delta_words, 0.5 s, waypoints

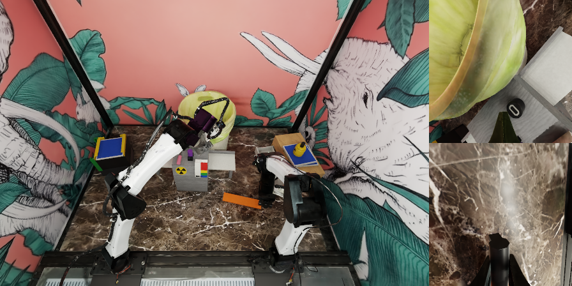R 250 842 344, 8 93 -36, -20 -34 -92, 19. L -35 631 527, 12 79 59, 57 44 -70, 0. Camera 904, 2 77 63, 100 -3 0

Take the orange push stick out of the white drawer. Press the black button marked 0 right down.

R down 24 near 8 cw 3 close 19 L right 0 tipaway 1
